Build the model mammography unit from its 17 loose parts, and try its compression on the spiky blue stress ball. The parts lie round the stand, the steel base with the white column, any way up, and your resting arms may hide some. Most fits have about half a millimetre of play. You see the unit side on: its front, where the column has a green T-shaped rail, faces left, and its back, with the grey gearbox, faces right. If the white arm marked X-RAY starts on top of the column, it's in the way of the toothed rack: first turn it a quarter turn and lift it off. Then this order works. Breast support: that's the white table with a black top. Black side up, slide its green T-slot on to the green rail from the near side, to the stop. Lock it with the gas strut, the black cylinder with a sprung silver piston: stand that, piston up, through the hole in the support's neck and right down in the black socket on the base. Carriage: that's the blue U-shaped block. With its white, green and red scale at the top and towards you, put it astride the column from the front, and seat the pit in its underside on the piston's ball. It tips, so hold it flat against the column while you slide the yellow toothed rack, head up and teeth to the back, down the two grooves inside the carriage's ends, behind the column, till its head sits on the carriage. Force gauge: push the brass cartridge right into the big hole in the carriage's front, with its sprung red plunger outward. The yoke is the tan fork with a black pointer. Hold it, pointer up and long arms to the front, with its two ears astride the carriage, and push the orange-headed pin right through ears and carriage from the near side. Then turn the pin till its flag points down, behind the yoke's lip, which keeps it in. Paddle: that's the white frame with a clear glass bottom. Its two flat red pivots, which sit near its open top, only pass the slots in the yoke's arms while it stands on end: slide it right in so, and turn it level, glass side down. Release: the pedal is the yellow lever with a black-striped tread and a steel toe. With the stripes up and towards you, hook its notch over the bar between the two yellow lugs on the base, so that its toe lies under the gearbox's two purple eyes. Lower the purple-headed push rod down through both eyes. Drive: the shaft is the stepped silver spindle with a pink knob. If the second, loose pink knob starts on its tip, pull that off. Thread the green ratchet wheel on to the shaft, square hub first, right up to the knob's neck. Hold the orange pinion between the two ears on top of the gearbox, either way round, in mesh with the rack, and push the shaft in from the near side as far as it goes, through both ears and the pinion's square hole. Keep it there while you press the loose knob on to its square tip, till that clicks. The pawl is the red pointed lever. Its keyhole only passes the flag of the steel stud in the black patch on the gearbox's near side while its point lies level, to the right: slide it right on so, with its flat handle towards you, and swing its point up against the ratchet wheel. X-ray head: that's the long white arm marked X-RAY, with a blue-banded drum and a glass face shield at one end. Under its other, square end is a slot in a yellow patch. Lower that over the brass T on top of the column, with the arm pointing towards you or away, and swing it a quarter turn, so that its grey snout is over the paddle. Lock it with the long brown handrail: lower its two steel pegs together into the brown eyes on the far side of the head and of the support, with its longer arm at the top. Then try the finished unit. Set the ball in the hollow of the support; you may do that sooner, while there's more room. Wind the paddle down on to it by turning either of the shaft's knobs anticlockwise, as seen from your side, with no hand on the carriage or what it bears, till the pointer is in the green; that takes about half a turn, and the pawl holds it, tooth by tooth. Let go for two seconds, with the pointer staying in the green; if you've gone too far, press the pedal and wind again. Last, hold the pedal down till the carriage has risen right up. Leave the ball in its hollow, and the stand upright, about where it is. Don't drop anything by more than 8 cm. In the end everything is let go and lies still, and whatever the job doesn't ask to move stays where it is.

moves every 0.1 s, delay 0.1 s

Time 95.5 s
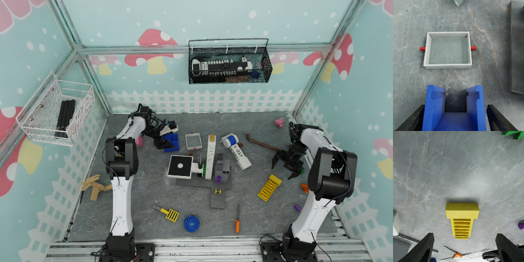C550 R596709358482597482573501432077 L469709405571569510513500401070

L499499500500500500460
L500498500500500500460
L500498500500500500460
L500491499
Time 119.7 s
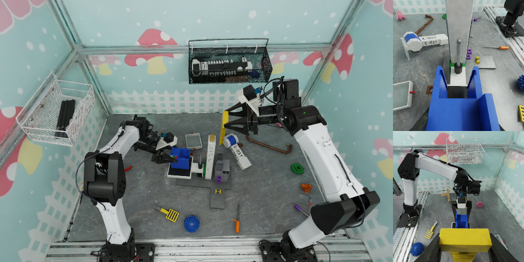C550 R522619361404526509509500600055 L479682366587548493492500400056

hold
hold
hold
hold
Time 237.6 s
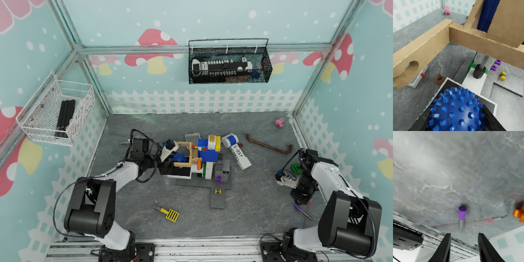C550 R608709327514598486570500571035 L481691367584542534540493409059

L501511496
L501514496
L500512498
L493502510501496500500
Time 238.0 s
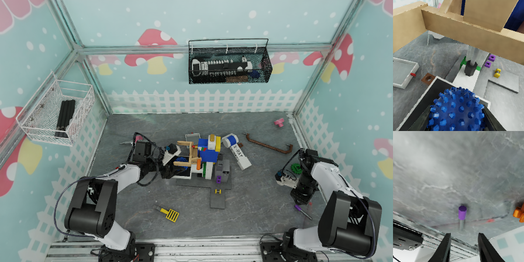C550 R608709327514598486570500571035 L484694363586542529536492407059

L492502511500495500500
L492502511500495500500
L492502511500494500500
L492502512500494500500
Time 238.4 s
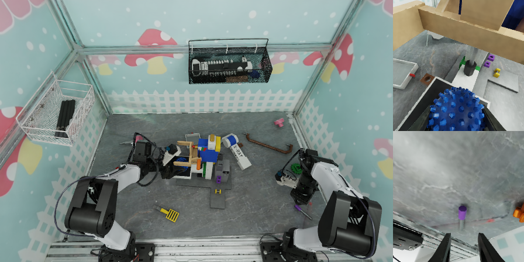C550 R608709327514598486570500571035 L484694363586542529535493407059

L492501511500494500500
L493501510500495500500
L494501509501496501500
L494501508502496502500
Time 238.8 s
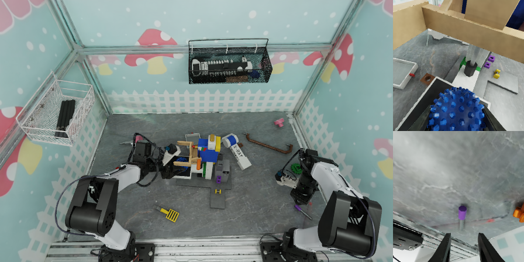C550 R608709327514598486570500571035 L484694363586541529536490407059

L495500508502497502500
L495500507502497502500
L495500506502497502500
L496501506502498502500
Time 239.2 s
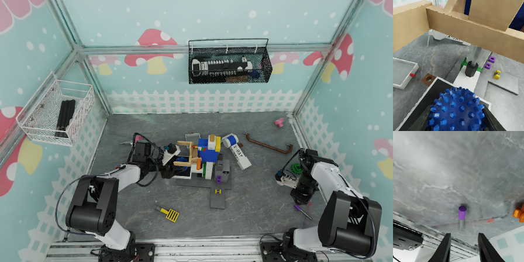C550 R608709327514598486570500571035 L484694364587540530536490407059

L497501505501498502500
L497501503
L498501503
L498500502
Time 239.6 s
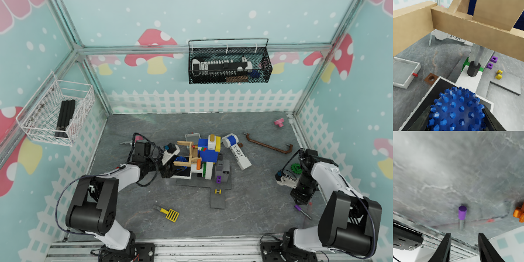C550 R608709327514598486570500571035 L483694364586541531537491408059

L498500502
L499500502
L499500502
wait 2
L502501497
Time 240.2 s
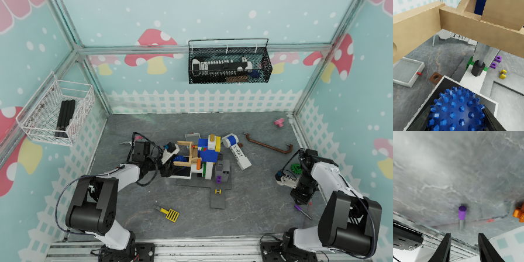C550 R608709327514598486570500571035 L482694366585542533539493408059

L502500496
L502500496
L502500496
L502500498500501499500
L501500500
L501500500500500500516
L501499500500500500516
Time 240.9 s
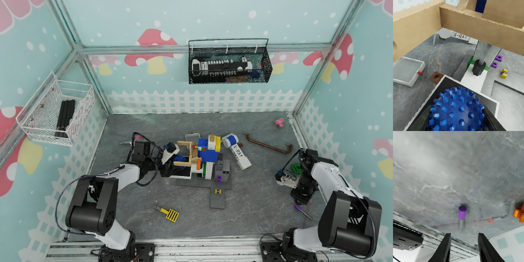C550 R608709327514598486570500571035 L482695366584543534540493409062

L501498499500501499509
L503495498501502498500
L504493498501503497500
L505492498502503497500
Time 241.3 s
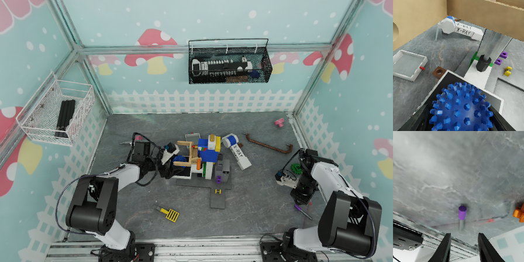C550 R608709327514598486570500571035 L481696366582545535542493410074

L505492498502503497500
L505493498502503497500
L505493498502503497500
L504493499502502497500
L503494499502502498500
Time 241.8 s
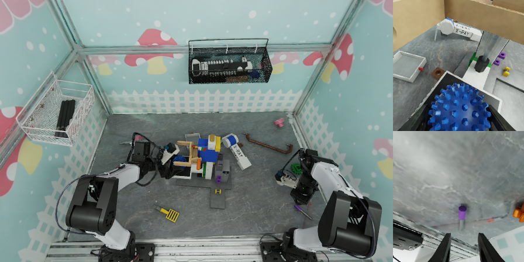C550 R608709327514598486570500571035 L481696366583544534541493409074

L502496500
L501497500
L501498500
hold
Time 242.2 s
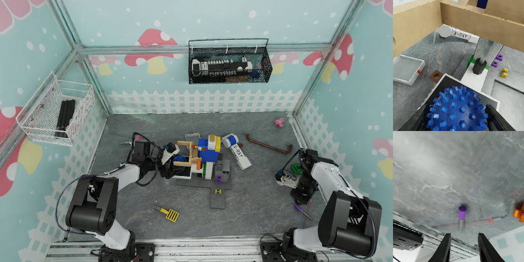C550 R608709327514598486570500571035 L482695366584543533540493409074

hold
L486493498500499500500
L472488495
L475488494499498500500
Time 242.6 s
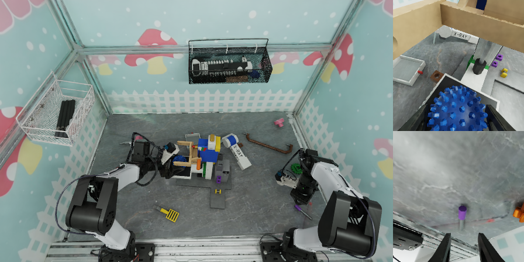C550 R608709327514598486570500571035 L480694366584542534540494409074

L472488497497497501500
L470491499493496503500
L472493500492497503500
L467493506489494503495
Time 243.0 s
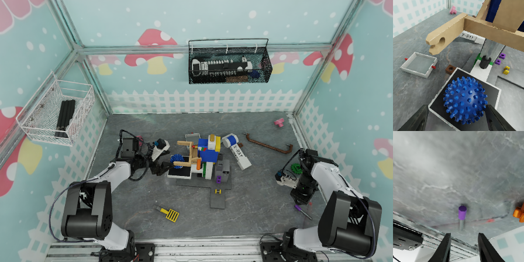C550 R608709327514598486570500571035 L470689368582543539545495411074

L469497507485493503495
L467499510483492504495
L468504514478489505495
L468509517475487507495
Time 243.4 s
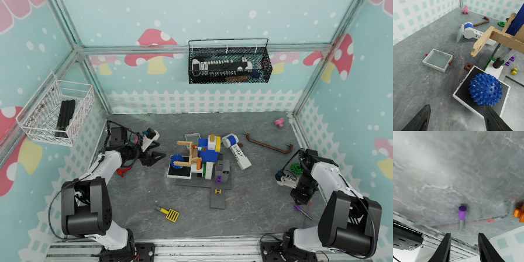C550 R608709327514598486570500571035 L460682375577547543552492415068

L478513509478489506495
L488516512477488507495
L497519516474486508495
L506517528474482510495
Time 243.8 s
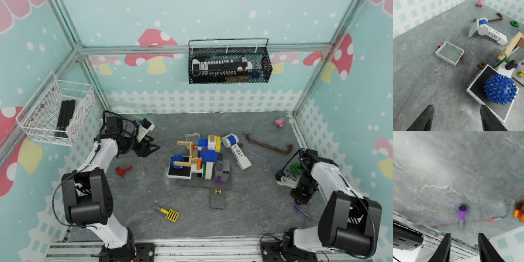C550 R608709327514598486570500571035 L454680383570557543561484422060

L513517531474480512495
L508519516479483509495
L502520513479481510495
L500522512478479511495
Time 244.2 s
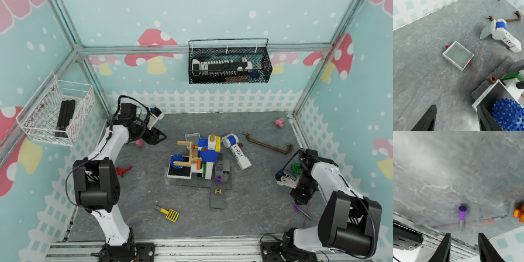C550 R608709327514598486570500571035 L460680393560568541571478433053

L499522516479476512495
L502524513479475513495
L503530506480473513495
L503533506481471514495
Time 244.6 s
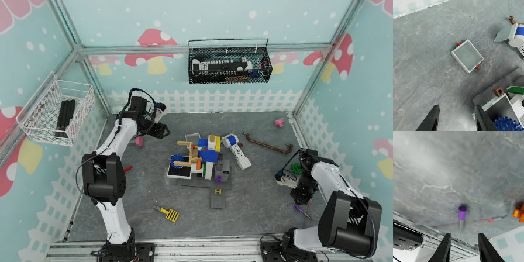C550 R608709327514598486570500571035 L463682400547578541583477450046

L509537505483470514495
L515538506485469513495
L521537504487469513495
L523535503488469513495
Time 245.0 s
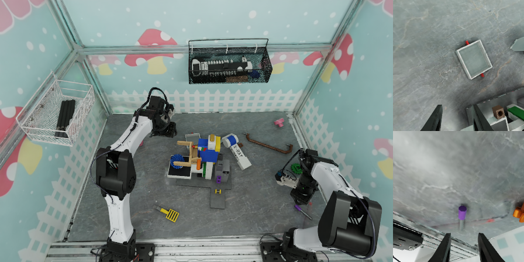C550 R608709327514598486570500571035 L471689402530587539594480473039

L511527501491475511495
L507525498491475512495
L506524494491477513495
L505524496492477513495
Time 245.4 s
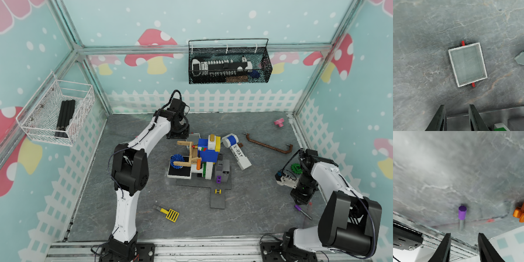C550 R608709327514598486570500571035 L483694403517591538599485492031

L502529493492481512495
L497531491492485511495
L491529494494488511495
L489526496495490510495
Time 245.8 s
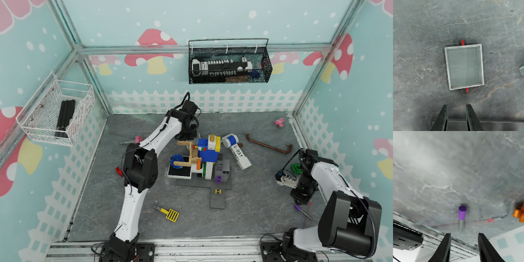C550 R608709327514598486570500571035 L489699403508593535599489506024

L488522498496492510495
L490520498497493509495
L490520498497493509500
L492521497496494509500
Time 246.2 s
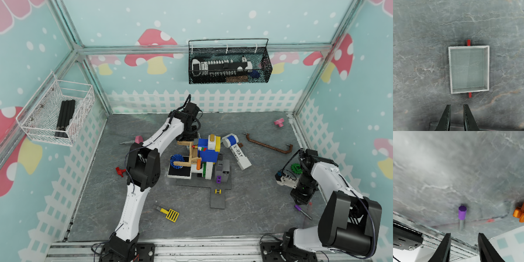C550 R608709327514598486570500571035 L488702404503594534599492512017

L493520497496494508500
L491518496497495508500
L489515494497496508500
L488514494497497508500
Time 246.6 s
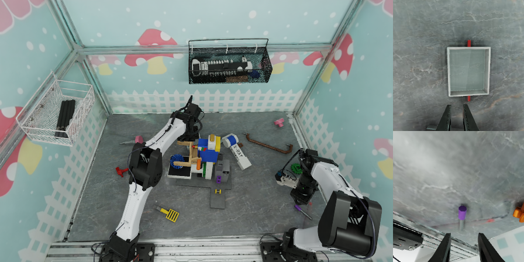C550 R608709327514598486570500571035 L489704404502594534599493514017

L488514494497497508500
L488514494497497508500
L490514494496497507500
L492513494496498506500
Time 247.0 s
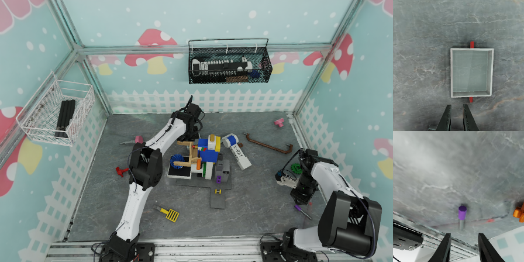C550 R608709327514598486570500571035 L488704404499594535599496516017

L495511495497499504500
L497504497
L500498499
L501496500
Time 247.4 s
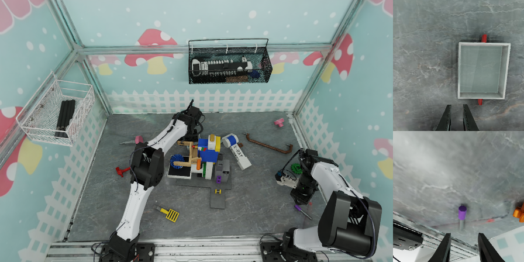C550 R608709327514598486570500571035 L486709403494595531599501517017

L501495502
L501495502
L501495502
L501495501
L501495501
L501495501
L501495501
L501504506
L500511510
L500517512
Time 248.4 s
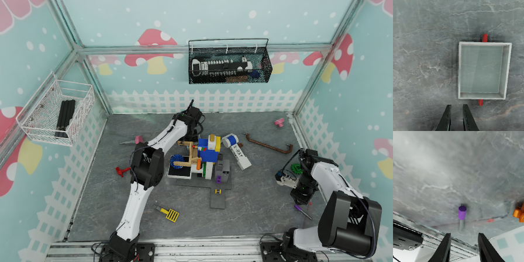C550 R608709327514598486570500571035 L486709403494595531599501517017

L501519511
L501524509
L499526508
L499524508
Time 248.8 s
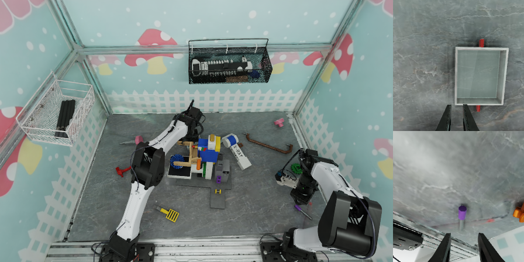C550 R608709327514598486570500571035 L487711405494594533599500517017

L498522508
L498521507
L497522506
L497523505
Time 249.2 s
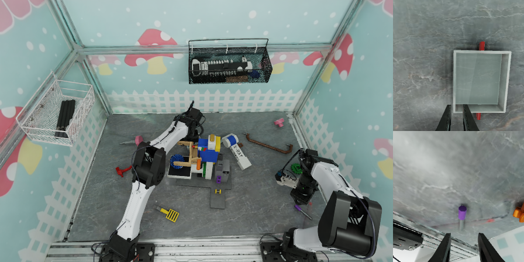C550 R608709327514598486570500571035 L487713406495594534599500517017

L497523505
L497521504497501500500
L497521502497501501500
L497519501497501501500
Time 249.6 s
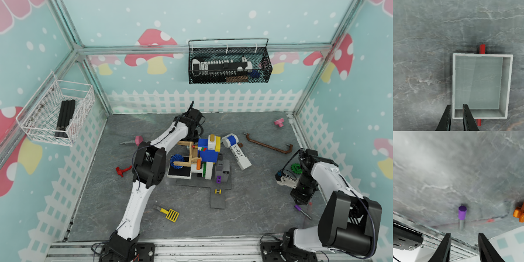C550 R608709327514598486570500571035 L487714407495594534599499517017

L498518501497501500500
L497518501497501500500
L497518501496501501500
L497516500497501501500
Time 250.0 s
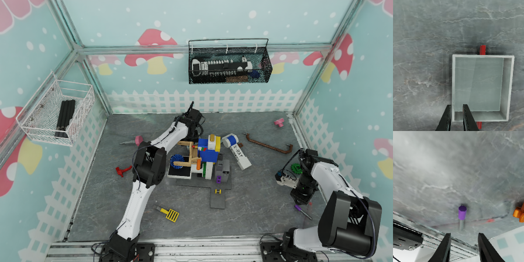C550 R608709327514598486570500571035 L487716408495594534599499517017

L498510500
hold
L501496501
L501496501
